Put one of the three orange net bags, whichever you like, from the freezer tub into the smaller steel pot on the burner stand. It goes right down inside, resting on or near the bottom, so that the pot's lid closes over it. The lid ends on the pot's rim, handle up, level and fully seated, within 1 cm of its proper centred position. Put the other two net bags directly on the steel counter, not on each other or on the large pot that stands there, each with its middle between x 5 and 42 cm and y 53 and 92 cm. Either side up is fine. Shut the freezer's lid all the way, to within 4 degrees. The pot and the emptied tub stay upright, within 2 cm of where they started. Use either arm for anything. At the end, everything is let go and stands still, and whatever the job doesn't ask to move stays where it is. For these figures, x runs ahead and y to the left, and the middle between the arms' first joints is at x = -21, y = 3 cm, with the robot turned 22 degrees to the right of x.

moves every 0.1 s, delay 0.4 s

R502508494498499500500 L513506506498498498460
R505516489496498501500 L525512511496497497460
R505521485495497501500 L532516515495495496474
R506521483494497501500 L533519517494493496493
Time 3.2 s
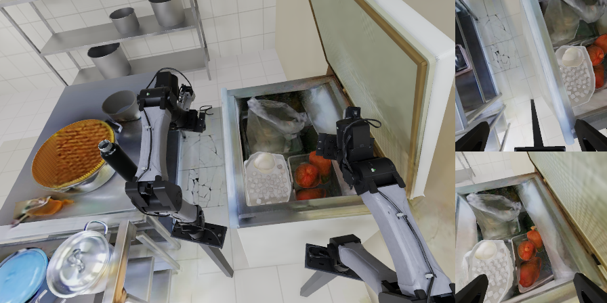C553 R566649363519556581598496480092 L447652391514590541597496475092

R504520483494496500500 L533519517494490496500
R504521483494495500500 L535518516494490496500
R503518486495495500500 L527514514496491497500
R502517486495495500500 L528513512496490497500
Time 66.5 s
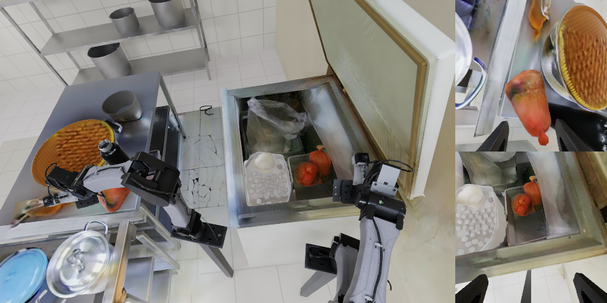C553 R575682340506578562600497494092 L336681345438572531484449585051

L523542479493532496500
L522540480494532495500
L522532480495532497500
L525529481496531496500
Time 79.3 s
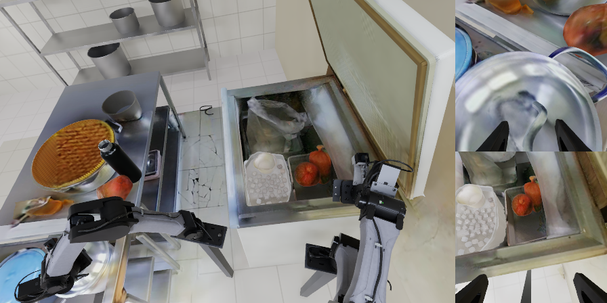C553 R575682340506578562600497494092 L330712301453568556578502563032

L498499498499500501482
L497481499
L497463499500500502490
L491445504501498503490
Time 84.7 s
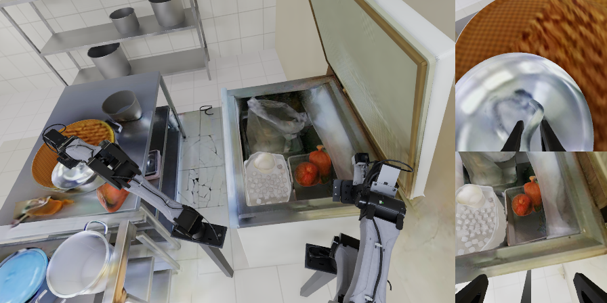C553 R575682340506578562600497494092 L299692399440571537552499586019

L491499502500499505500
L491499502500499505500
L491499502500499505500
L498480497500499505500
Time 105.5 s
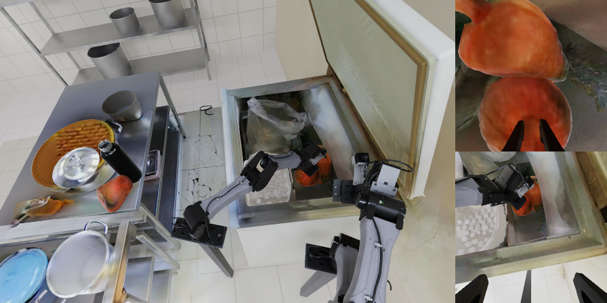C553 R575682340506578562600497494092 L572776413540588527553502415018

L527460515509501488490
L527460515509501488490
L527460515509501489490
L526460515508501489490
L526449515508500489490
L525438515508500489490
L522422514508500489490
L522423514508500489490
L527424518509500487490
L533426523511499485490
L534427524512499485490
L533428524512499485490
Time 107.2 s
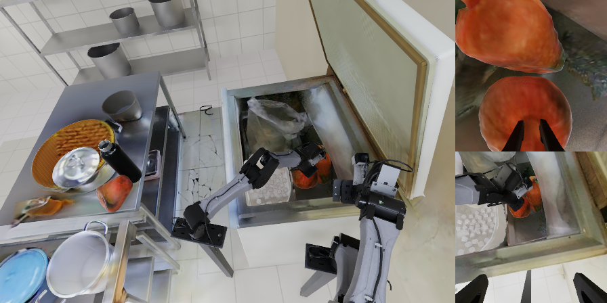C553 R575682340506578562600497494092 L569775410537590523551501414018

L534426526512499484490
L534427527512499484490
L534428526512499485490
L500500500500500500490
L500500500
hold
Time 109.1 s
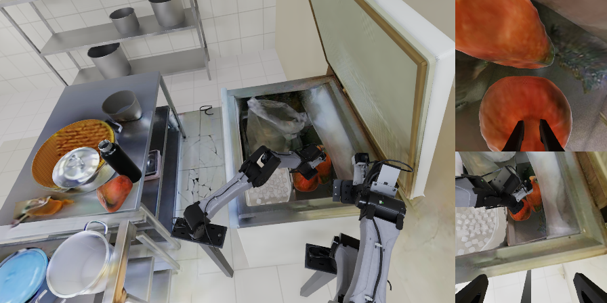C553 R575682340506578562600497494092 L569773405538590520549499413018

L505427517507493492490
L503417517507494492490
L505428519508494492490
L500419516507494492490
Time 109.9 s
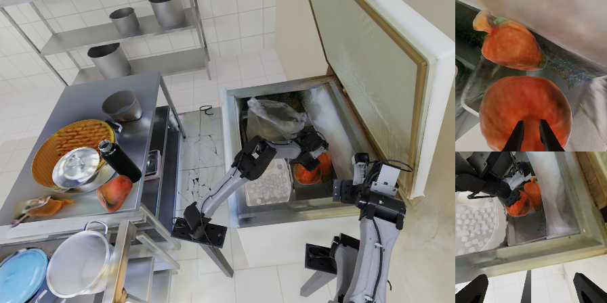C553 R575682340506578562600497494092 L568749404541589522550498414018

L492411513507495493490
L497428515507495493490
L491422512506495494490
L487415510506495494490
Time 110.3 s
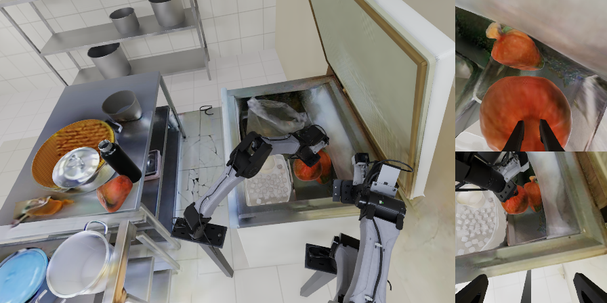C553 R575682340506578562600497494092 L565736403540589522551498414018

L489425510506495495490
L489412511507495493490
L496423513508495492490
L494413512508495492490
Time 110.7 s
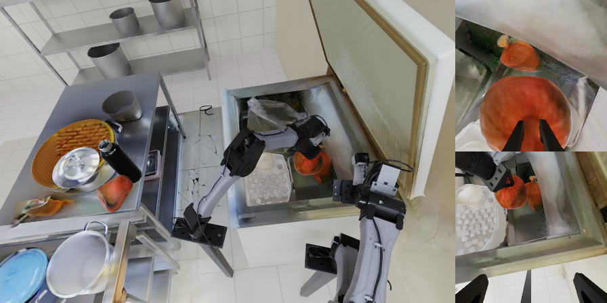C553 R575682340506578562600497494092 L563724403541589522551498414018

L497423513508495491490
L493410512508495491490
L494419513508495491490
L496429513508495491490
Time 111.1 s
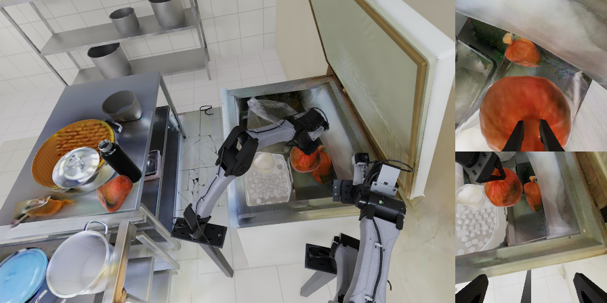C553 R575682340506578562600497494092 L560714402539589522552498415018

L497441513508496491490
L498451512508496492490
L499456512507496492490
L500455513508496492490
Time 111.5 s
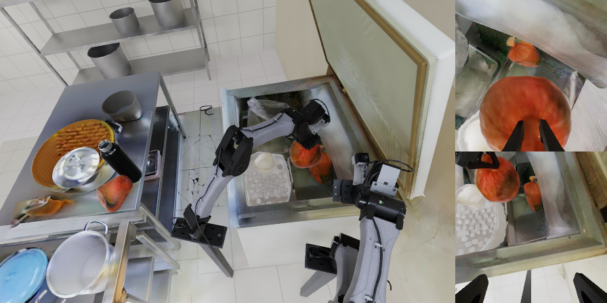C553 R575682340506578562600497494092 L559704401540589522552498415018

L501455514508496491490
L501454514508496491490
L501454514508496491490
L501454514508496491490
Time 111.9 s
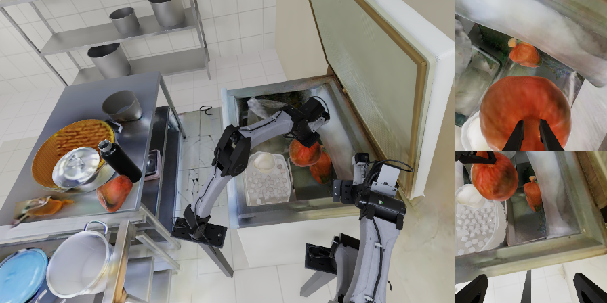C553 R575682340506578562600497494092 L558702401539589522553498415018

L501454514508496491490
L501454514508496491490
L501456513508496491490
L502461511508497492490
L504472508506498494490
L506486506504499496490
L506495505502499498490
L505499504
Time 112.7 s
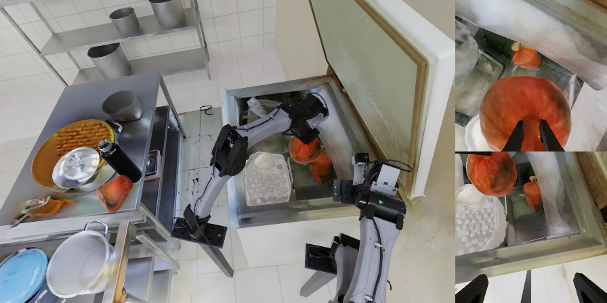C553 R575682340506578562600497494092 L557696403542587525554498416018

L505499504
L505501504
L505501504
L505502504
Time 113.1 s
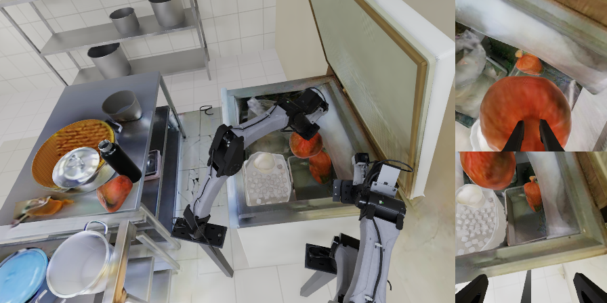C553 R575682340506578562600497494092 L557690404544585528555499416018

L505501504
L505501504
L505502504
L505501504
L505501505
L492495503502497499490
L478489500502495499490
L469485499502493499490
L462480500502492499490
L463478502503491498490
L462483500503491499490
L470493500502493500490
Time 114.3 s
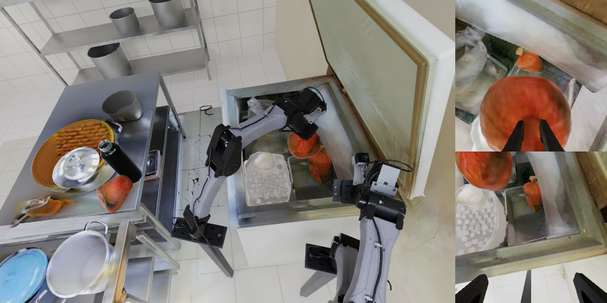C553 R575682340506578562600497494092 L552689402543586528557498418018

L471497499500493501490
L469499499500493502490
L463498497499492502490
L467500497499493503490
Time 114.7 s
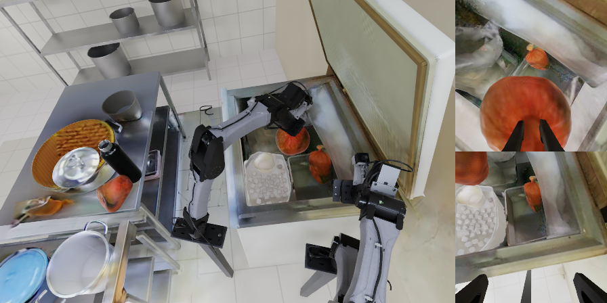C553 R575682340506578562600497494092 L539678402542584534564499423018

L465498497499493503490
L465498498499493503490
L461499496499492503490
L468503497498493503490
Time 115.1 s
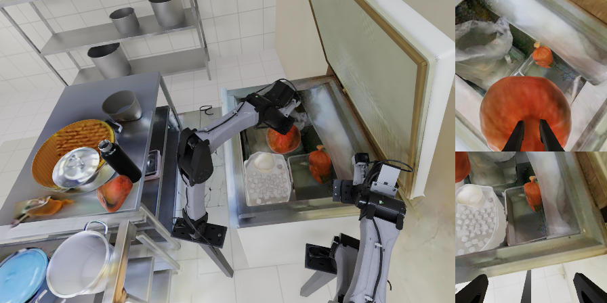C553 R575682340506578562600497494092 L529673401540584536569498427018

L467503497498493504490
L466504499498493504490
L462504499497492504490
L467507499497493504490
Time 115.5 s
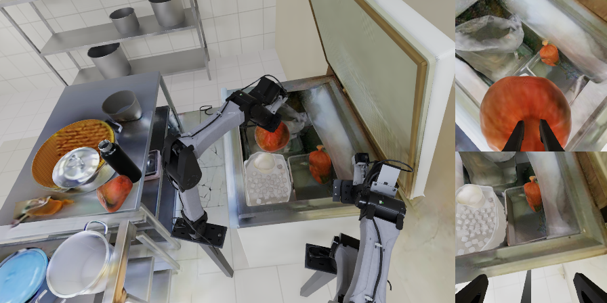C553 R575682340506578562600497494092 L518666399538583540574498432018

L467507500497493504490
L467508502497493504490
L462509503496491504490
L469511504496493504490
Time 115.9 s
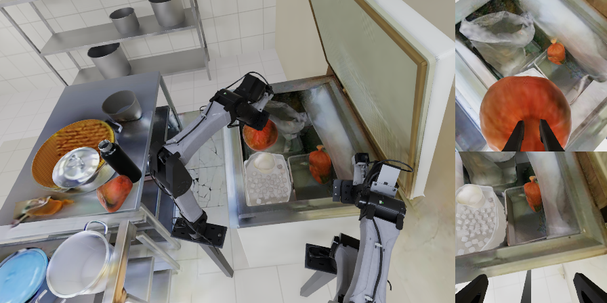C553 R575682340506578562600497494092 L506661399535583543579498438018

L469512504496493504490
L468513505496493504490
L463513507496492504490
L470514507495494504490
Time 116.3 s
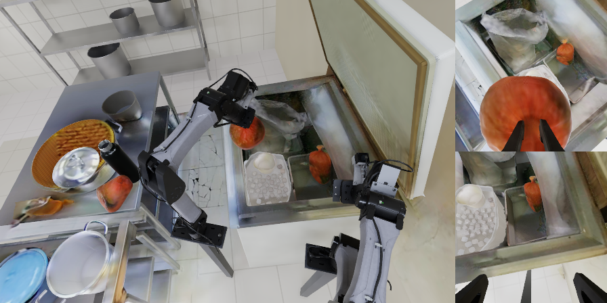C553 R575682340506578562600497494092 L494656399531583547585499447018

R499503511501501499460 L471515507495494503490
R497506522501503498460 L471515508495494503490
R498509532502505497478 L466514510495492502490
R503510529502507497500 L472513509496494503490
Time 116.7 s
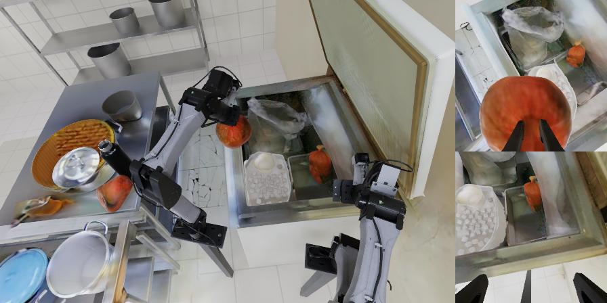C553 R575682340506578562600497494092 L481654400525583550590499457018

R508508533503511496500 L472514508496494502490
R508506538505512495500 L471515508496494502490
R505508545505511495500 L465514510496492501490
R506506538505511495500 L470516510495494502490
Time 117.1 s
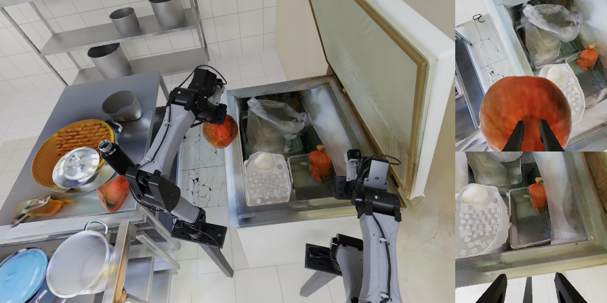C553 R572684346505579561600497497051 L468653401518584552595499469018

R507505538507511495500 L471518508495494502490
R506503540508511495500 L471519507495494501490
R504505545508511494500 L465517506495492500490
R504504538506510495500 L470518507495493501490
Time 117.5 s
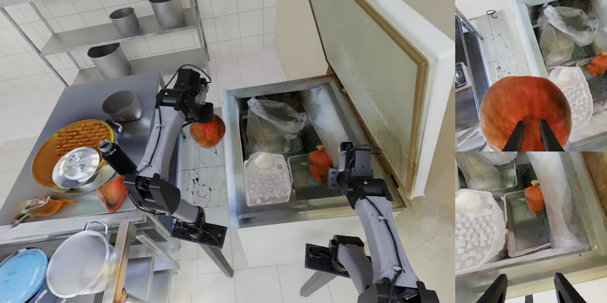C553 R571688355510579560599494492051 L458651402512583554598499479018

R505501539508510495500 L470519504495493501490
R505497543509510495500 L470519503495493500490
R504498550510510494500 L464519501495491500490
R503494544510509495500 L469519502495492500490
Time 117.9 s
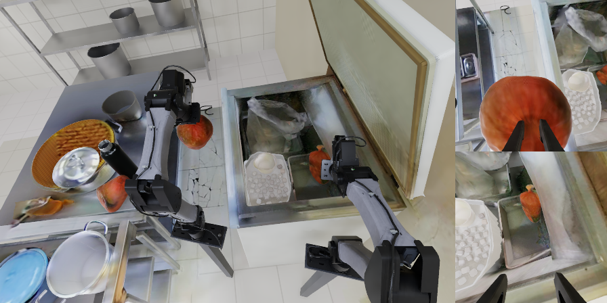C553 R571693365516579559599490486051 L445651402505583555600499491018

R504495543511509495500 L470520500494493500490
R505497544510509495500 L469521498494493499490
R504502548509510494500 L464521495494491499490
R504500540508508495500 L469521497494492499490
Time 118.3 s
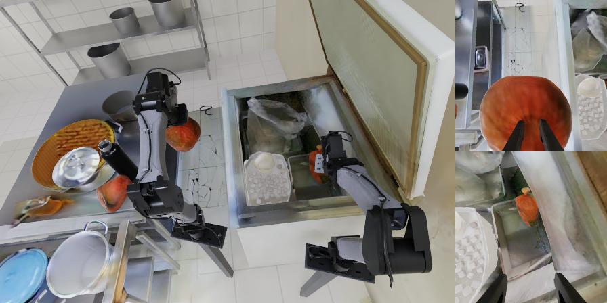C553 R571699377524578558597486480051 L432650399496583556600500507018

R504502539509508495500 L471520495494493499490
R506504540509509495500 L470520493495492498490
R505510545509509495500 L464520490495490498490
R504507537508508495500 L470520493495492498490
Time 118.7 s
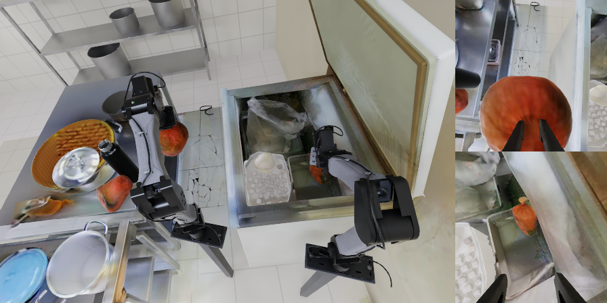C553 R571703387530575558595482474051 L420650395488583554598500521018

R505508535508508495500 L472520491495493498490
R506509537508508495500 L472520489495492497490
R507515541508508495500 L466520484495490497490
R506513532507507495500 L471520489495492497490
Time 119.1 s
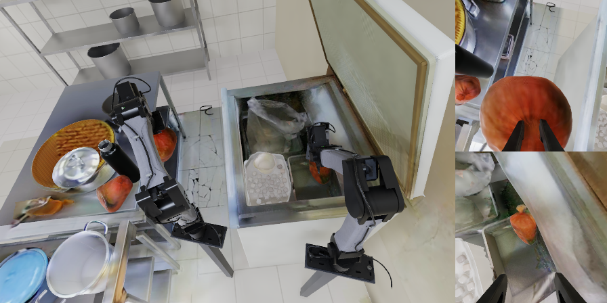C553 R572708396535573558593480469051 L411650390482583552594500533018

R506515530506507495500 L474520487495493497490
R507515532507508495500 L474521485495492496490
R508520537507508495500 L470521479495490496490
R507518528506507495500 L475521484495492496490
